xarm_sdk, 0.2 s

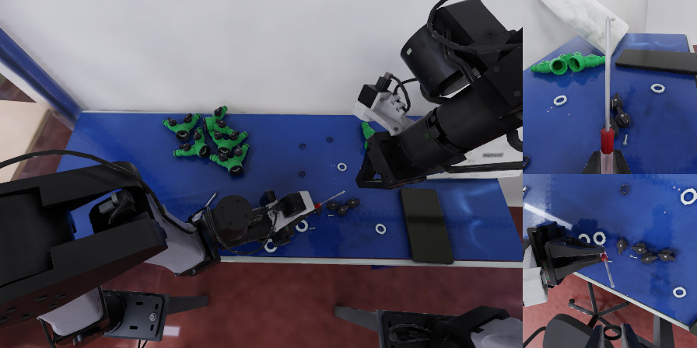R 227 -142 192, -1 33 -94, 35 -88 -31, 14. L 217 -71 56, 38 -90 -23, -93 -37 -10, 10. Camera 58 0 549, 43 6 -90, 7 -100 -4
right.set_servo_cartesian([226.9, -142.0, 192.2, -161.8, -6.0, 19.7])
right.set_gripper_position(133)
left.set_servo_cartesian([216.9, -71.4, 55.6, -156.9, -75.7, -90.9])
left.set_gripper_position(92)

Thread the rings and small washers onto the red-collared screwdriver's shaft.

right.set_servo_cartesian([226.8, -142.2, 192.3, -161.8, -5.9, 19.6])
right.set_gripper_position(81)
left.set_servo_cartesian([218.4, -87.9, 79.4, -134.4, -79.7, -113.5])
left.set_gripper_position(0)
